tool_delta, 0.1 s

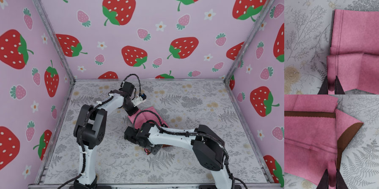R 64 843 350, 26 91 31, 72 3 -70, 12. L -47 851 564, 30 92 25, 56 4 -83, 12. Camera 909, 0 77 63, 100 0 0

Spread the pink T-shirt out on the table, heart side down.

R545492479501536477488 L528487467510536482488
